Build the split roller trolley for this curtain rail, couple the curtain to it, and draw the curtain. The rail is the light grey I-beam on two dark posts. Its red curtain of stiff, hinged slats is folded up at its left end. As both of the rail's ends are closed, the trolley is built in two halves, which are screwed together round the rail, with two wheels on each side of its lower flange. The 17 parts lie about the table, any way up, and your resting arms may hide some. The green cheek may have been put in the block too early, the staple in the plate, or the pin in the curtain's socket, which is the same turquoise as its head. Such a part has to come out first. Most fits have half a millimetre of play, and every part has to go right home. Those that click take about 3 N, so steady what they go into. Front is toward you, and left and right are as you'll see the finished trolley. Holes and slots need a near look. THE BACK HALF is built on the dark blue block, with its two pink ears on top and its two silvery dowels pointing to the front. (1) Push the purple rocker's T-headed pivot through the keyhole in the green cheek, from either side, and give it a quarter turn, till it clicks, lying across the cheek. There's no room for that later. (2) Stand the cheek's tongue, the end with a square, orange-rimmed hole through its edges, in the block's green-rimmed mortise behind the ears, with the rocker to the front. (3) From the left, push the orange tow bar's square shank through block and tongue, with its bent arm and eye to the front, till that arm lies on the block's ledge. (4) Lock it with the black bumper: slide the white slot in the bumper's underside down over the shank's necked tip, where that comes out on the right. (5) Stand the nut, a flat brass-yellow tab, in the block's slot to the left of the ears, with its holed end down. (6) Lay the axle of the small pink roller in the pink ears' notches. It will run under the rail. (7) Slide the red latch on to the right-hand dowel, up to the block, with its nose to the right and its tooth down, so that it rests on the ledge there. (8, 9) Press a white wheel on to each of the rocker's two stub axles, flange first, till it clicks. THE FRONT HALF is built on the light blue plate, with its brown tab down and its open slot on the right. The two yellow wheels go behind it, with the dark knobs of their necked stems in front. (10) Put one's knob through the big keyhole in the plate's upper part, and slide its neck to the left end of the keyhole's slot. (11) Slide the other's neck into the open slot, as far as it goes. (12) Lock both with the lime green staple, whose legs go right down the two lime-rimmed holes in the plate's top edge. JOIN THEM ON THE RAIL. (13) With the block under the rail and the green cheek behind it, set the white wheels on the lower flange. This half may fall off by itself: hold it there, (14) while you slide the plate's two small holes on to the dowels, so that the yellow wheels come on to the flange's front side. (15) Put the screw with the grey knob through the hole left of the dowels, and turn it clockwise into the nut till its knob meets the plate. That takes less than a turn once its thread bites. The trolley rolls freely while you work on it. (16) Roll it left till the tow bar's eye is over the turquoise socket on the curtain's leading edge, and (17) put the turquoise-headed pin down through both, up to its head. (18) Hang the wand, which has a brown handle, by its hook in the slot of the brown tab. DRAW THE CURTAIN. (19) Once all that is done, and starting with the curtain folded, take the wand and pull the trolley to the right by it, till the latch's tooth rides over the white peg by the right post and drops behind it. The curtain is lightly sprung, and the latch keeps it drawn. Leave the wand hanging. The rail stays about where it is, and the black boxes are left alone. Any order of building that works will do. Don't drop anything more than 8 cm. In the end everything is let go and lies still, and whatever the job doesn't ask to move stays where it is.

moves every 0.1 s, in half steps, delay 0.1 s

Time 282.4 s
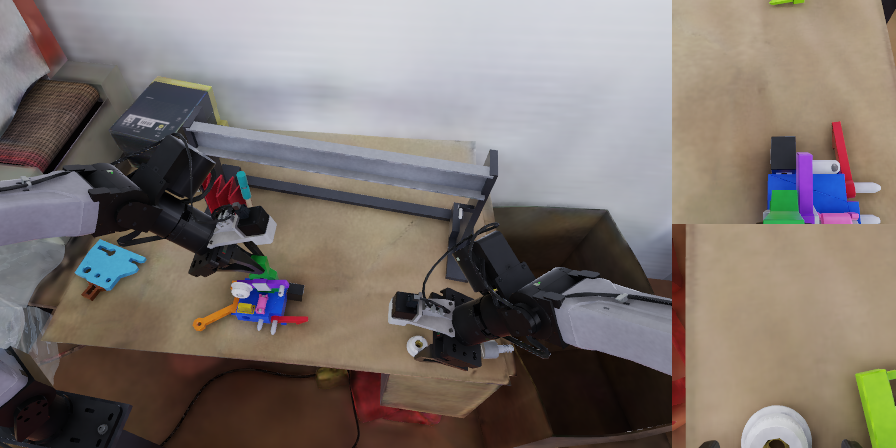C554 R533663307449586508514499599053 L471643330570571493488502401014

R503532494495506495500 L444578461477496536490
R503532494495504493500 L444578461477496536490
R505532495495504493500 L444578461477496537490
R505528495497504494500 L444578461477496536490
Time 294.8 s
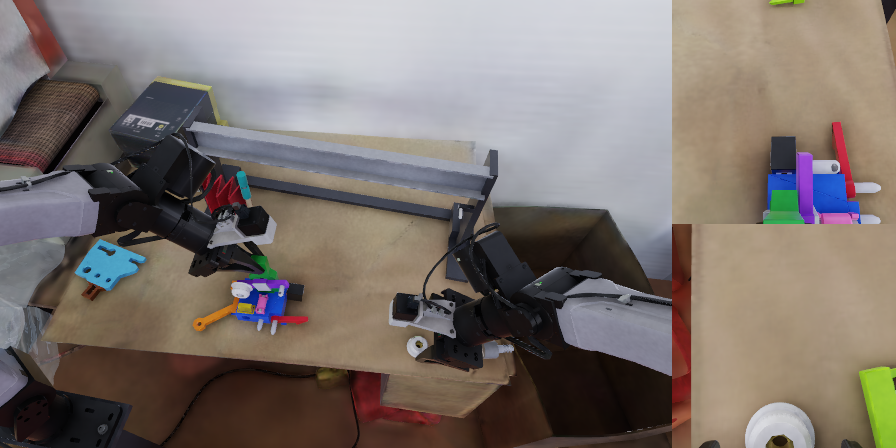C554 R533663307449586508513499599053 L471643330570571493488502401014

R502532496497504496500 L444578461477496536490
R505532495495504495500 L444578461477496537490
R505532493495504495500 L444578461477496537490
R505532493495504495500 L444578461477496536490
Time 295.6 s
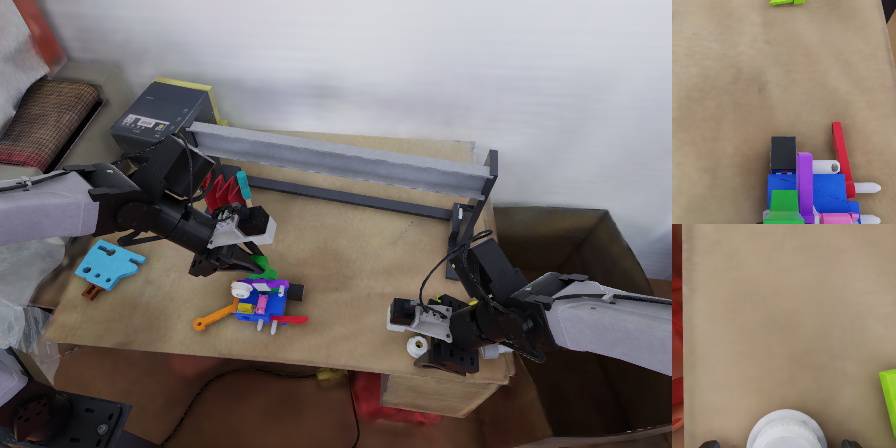C554 R533667306450586506515501599053 L471643330570571493488502401014

R504502502 L444578461477496536490
R504502500 L444578461477496536490
R504502500 L444578461477496536490
L444578461477496536490
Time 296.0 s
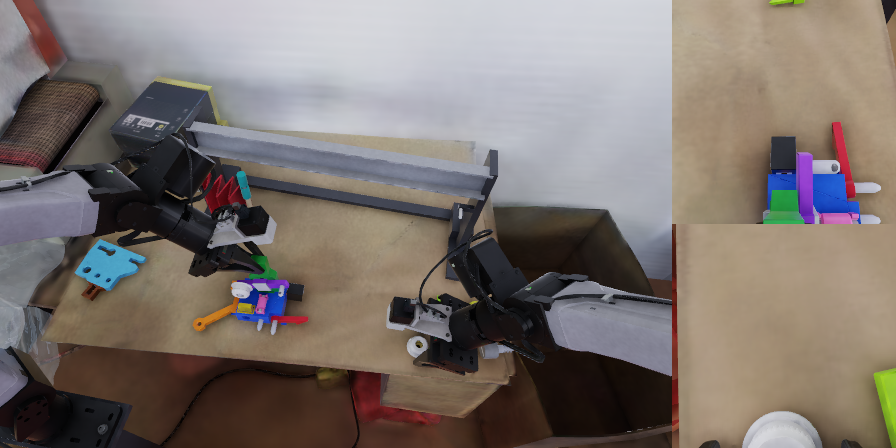C554 R534667306451587507515501599053 L471643330570571493488502401014

L444578461477496537490
R500502498500500498462 L444578461477496537490
R500502498500500498462 L444578461477496536490
R500500498500500500480 L444578461477496536490
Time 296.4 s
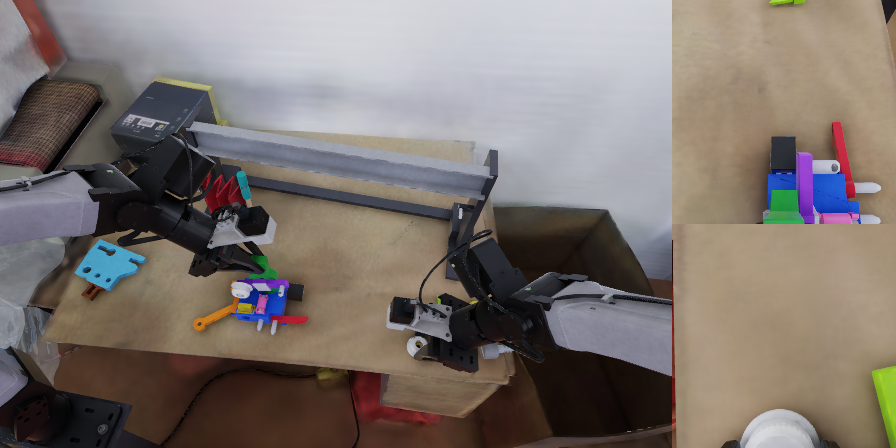C554 R533666307451587508515500599029 L471643330570571493488502401014

R503504494498500498488 L444578461477496536490
R503504494498500498488 L444578461477496536490
R503504494498500498488 L444578461477496537490
R503504494 L444578461477496536490
R503504494 L444578461477496536490
R505504495 L444578461477496537490
R505504495 L444578461477496537490
R505504495 L444578461477496536490
R505504495 L444578461477496536490
R505504495 L444578461477496537490
R505504495 L444578461477496537490
R505494493 L444578461477496536490
R507484491494500497490 L444578461477496536490
R508468497499502496490 L444578461477496537490
R510454503501502494490 L444578461477496536490
R504428519523504491490 L444578461477496536490
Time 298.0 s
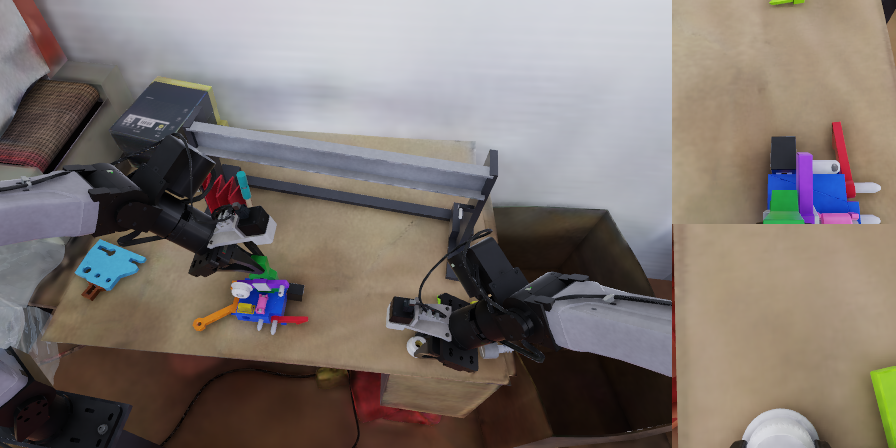C554 R534666305453588506516501599029 L471643330570571493488502401014

R493404539548504490490 L444578461477496537490
R460384549575500493490 L444578461477496537490
R435378552591500495490 L444578461477496536490
R410394547599498496490 L444578461477496536490
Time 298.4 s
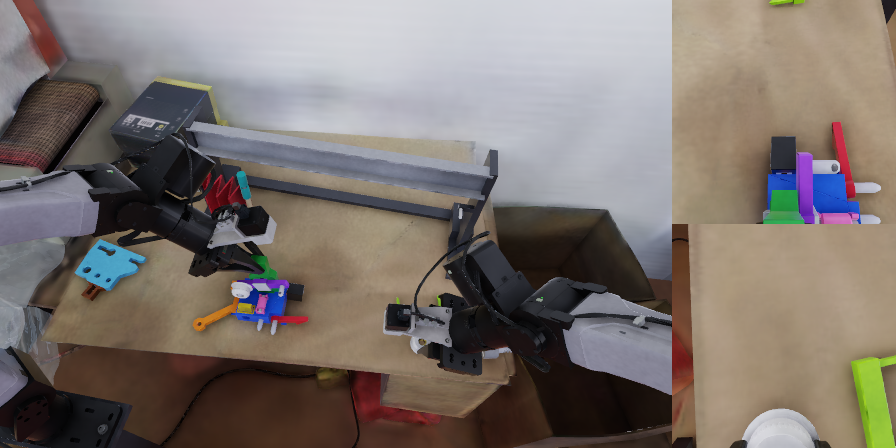C554 R531656305460588526510476597029 L471643330570571493488502401014

R396410546601500496490 L444578461477496536490
R385420550601502494490 L444578461477496537490
R374426555603504495490 L444578461477496537490
R370436556604504491490 L444578461477496536490
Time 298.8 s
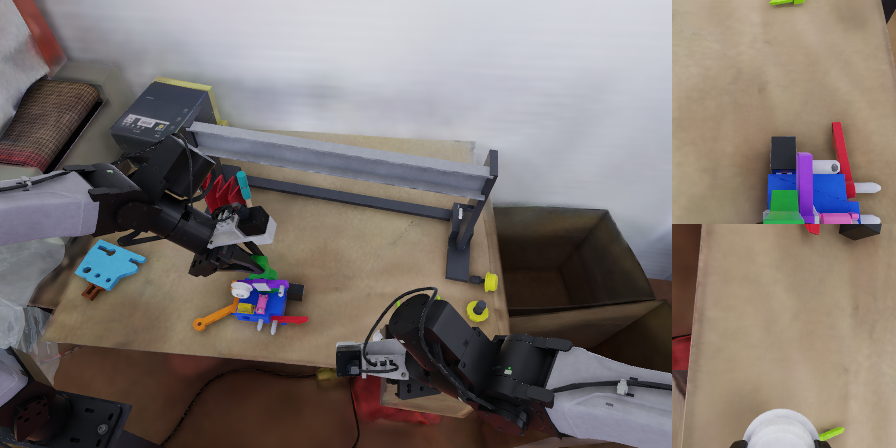C554 R514654303464575555495439579029 L471643330570571493488502401014

R362428557608504493490 L444578461477496536490
R353414562609502501490 L444578461477496536490
R353408560606502507490 L444578461477496536490
R368408558601498511490 L444578461477496536490
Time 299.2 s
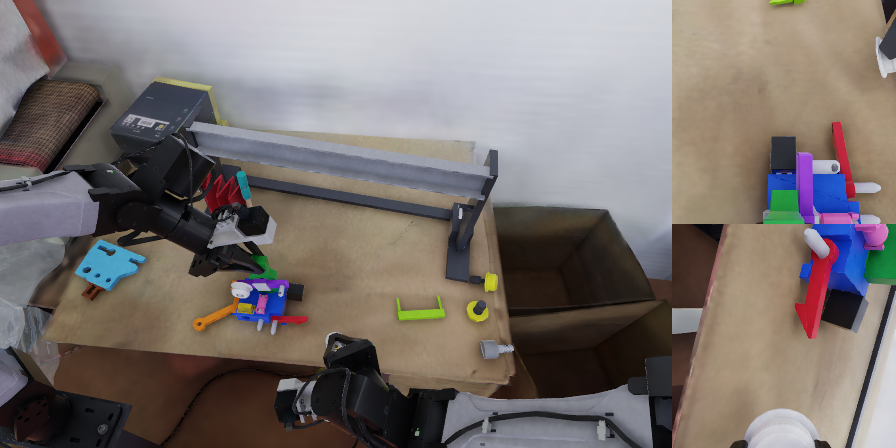C554 R495659306467551580477414545029 L471643330570571493488502401014

R381408554599496510490 L444578461477496537490
R409408551585496515490 L444578461477496537490
R430406546570496519490 L444578461477496536490
R457406541546500522490 L444578461477496536490
